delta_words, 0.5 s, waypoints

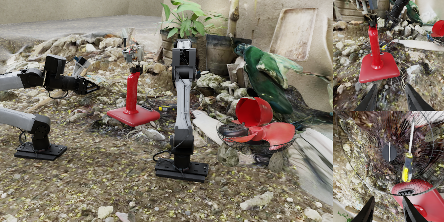R 48 446 1367, -20 89 41, 2 42 -91, 46. L -310 371 1097, 77 31 56, 60 -2 -80, 46. Camera 622, 0 41 91, 100 0 0

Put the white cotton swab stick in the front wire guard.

done
